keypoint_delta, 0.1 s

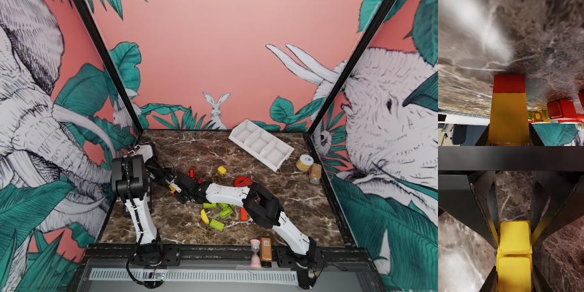R -195 842 391, -60 71 37, 51 -1 86, 31. L -229 837 411, 49 82 -30, 50 1 86, 31. Camera 894, 1 77 63, 100 -1 0

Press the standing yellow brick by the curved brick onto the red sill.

R502512499518503524487504472 L500500500485500473516500526
